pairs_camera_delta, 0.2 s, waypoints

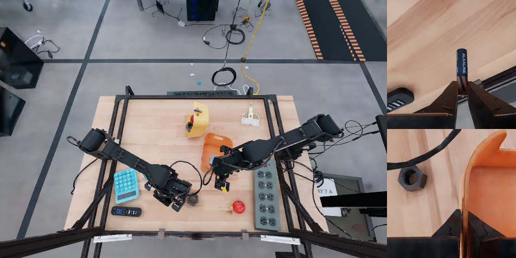R 93 183 757, -43 41 80, 21 -82 53, 2. L -129 323 775, -11 74 66, 83 43 -35, 9. Camera 924, -1 -41 -91

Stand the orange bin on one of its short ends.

R: position x=-25 y=-6 z=-14 rotation rx=-7.3 ry=-1.5 rz=+6.7 grip=-2 | L: position x=-2 y=-12 z=-2 rotation rx=+7.2 ry=+7.0 rz=-1.5 grip=-9
